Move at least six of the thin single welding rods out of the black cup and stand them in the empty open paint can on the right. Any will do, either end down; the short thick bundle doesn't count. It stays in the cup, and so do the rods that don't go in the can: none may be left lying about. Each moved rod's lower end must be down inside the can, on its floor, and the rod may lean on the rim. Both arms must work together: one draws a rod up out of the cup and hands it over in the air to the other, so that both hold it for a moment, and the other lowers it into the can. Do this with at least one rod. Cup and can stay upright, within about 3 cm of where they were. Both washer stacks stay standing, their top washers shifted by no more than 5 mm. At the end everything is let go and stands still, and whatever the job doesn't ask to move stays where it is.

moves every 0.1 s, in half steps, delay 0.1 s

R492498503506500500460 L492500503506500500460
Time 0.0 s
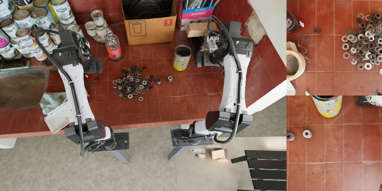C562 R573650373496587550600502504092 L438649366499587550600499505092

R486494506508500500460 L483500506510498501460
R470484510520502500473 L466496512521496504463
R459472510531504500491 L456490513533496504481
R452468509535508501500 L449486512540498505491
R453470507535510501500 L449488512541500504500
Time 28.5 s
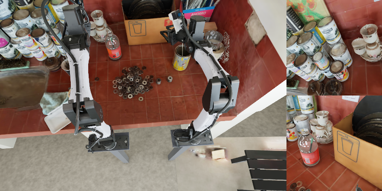C562 R524642422431522569570500571043 L422617409460532586587542525003

R436468454513476504500 L507452490501514487498
R445472459510480504500 L508464494503514489498
R442470457510478504500 L513466490506518486498
R439468457513476504500 L523476486503524483498
R450470462513480504500 L521484490501522484498
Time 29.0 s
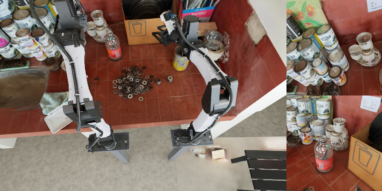C562 R512639416422518561561497579043 L423608407467532589590538520003

R445466459513478504500 L542492488503528480498
R439462457513476504500 L562506485501536476498
R447464462513478504500 L555508484501530479498
R443456461516476504500 L563510475501534476498
R439448462517476506500 L572514470503538475498
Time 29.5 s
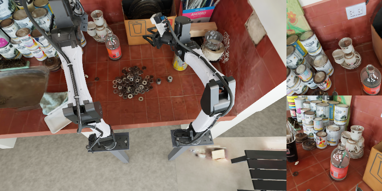C562 R501636410415515551550494586043 L430606406485532594595530505003

R447454468516480504500 L561512476503532477498
R443460469516478504500 L566512475503536475498
R436466471514476506500 L572516478503540472498
R445474476513480504500 L559518480501534476498
R442474474511478503500 L563520478500536475498
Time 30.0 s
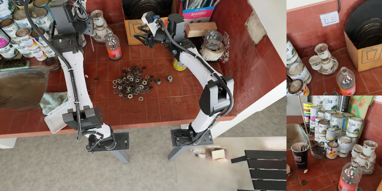C562 R489629403409509540539488591043 L442608404509529595597520485003

R438470472511476503500 L571520480501540473498
R447474476510480504500 L558518478500532477498
R445482479509482503500 L566522478498534476498
R442486488507484501500 L573520480498536476498
R450486490506488503500 L563518478496530479498
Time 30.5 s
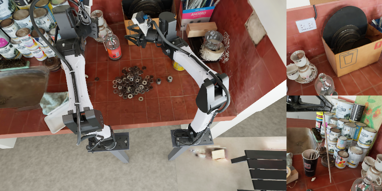C562 R478625399405506530529483594043 L451610403529524593594510468003

R459492496504492501500 L563516475494526483498
R468496504 L558512476497518486498
R469494509 L555510476498516487498
R472500512 L546510476497512489498
R477500511 L537510477496510490498
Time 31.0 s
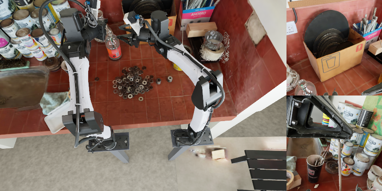C562 R471624397403504525523481595043 L460612402541521589590505457003

R482500513 L532510479494506492498
R485500513 L528508480494504492498
R485500513 L527508481496502493498
R485500513 L522510483494500494498
R486500511 L518510484494500494498
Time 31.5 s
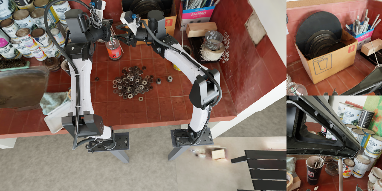C562 R467624398403504524523480595043 L466612400546520587588503453003

R490500510 L511512486494500494498
R493500510 L506512486496500496498
R494500509 L504512487496500496498
R494500509 L504510487496500496498
R494502509 L504510487496500496498
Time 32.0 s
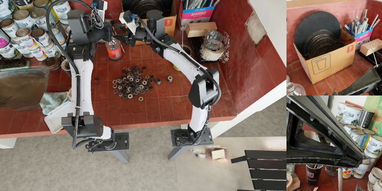C562 R467624398403504524523480595043 L468612400546520587588503453003

R496502507 L504510487496500496498
R497502503 L504506490
L503504494
L503504497
L501504499
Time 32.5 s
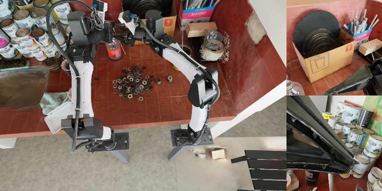C562 R466624399403505525524480595043 L468612399546520586588501453003

hold
hold
hold
R500498500500498500460
R500498500500498500460
R500500500500498500481
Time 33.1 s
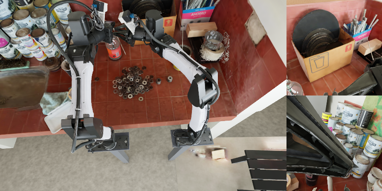C562 R466624399403504525524480595020 L468613398546520586588500453003

R501500504
R501502504
R503500503
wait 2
R506502508 L496498490500500500532
R509504517 L490496482500500500532
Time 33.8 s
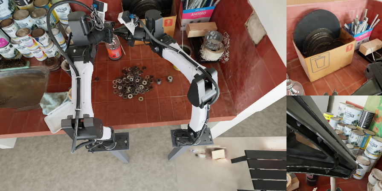C562 R465624398403504524522479595003 L468613398545521587589500454008

R531508534499506501498 L479494465500500500520
R556512546499512501498 L467492454501498501500
R575512546497518503498 L456502459501494501500
R582518536496520501498 L455512469501492501500
R581516523496518501498 L457522481499490501500
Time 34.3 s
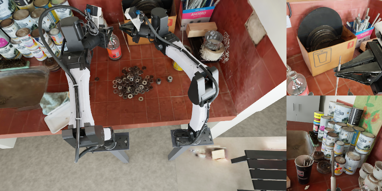C562 R473626407405504532531483594003 L462613391542521588590499457033

R588492513500520506498 L453532490497486503500
R592480509503524506498 L449534495497484503500
R596482511500526506498 L442536496499480504500
R595490515500528506498 L438534498500478506500
R596496519499528504498 L435534498499476507500
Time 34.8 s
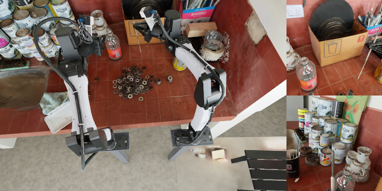C562 R490628414411503545545488589003 L453621388533525591594496466033

R593500519499528504498 L434532499499476507500
R596498519500528503498 L434534499499474507500
R595498518500528503498 L434534499499474507500
R595496515500528503498 L432534498497474506500
R593496516500528503498 L429534498497474506500
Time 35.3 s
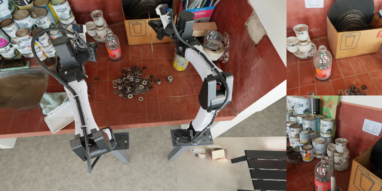C562 R508629421421503561561493579003 L442629386519529594598496481033

R595496515500528503498 L429536498497474506500
R595496515500528503498 L432536498499474507500
R593498513500530503498 L434534496499474507500
R592498515500530503498 L432534495497474506500
R592498515500528503498 L429534495497474506500
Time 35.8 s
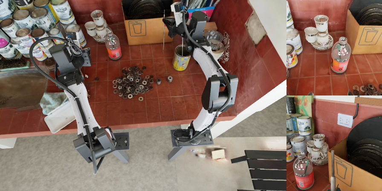C562 R526630427433504574574497567003 L430638385504532595600497497033

R595498515500528503498 L429536495497474506500
R595498515500528503498 L431536493496474504500
R591500516500528503498 L431536493494474506500
R562500508501520501498 L448522496497480506500
R555500507500518500498 L452524498497482506500
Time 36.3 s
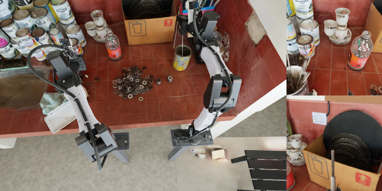C562 R544631433448504585585501552003 L419645383490535593599498511033

R552504510500518500498 L450526499497482503500
R557502511500518500498 L450528499497482503500
R554504511500516500498 L453526499496484501500
R545504511500514500498 L460524500496486501500
R533502510500510500498 L466518503496488501500
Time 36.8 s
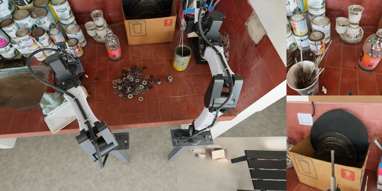C562 R552631435456504589590503544003 L414648383482536592598500519033

R527500507501510499498 L469516503497490503500
R525496505503508497498 L470516502499490501500
R528496505503508497498 L469516500499490501500
R530496507503508497498 L470518502497490500500
R530496507500510497498 L470516502497490500500
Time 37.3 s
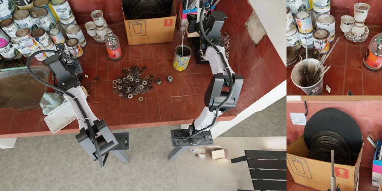C562 R556632436460505591592505540003 L411651382479537591597500523033

R525496505500508497498 L472516503497490500500
R520494503503506497498 L476512502497492500500
R516498501 L479510502499494501500
R511500500 L480508503499494501500
R511500500 L480508503
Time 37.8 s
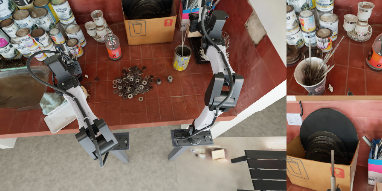C562 R559631437462506592593505537003 L409652382477537590597501525033

R511498500 L483508503
R511498500 L486506503
R510498499 L492502500
R504500499 L494502500
hold
